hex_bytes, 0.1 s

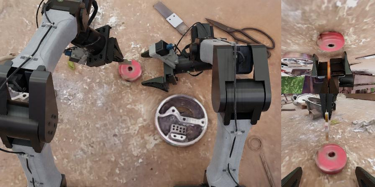R 27 824 368, -95 30 -2, 0 5 100, 92. L -46 757 368, 60 80 -4, 6 1 100, 4. Camera 854, 2 94 33, 100 -2 0

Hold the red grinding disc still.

8008008008078078060007FD7F87FD800800800FFF
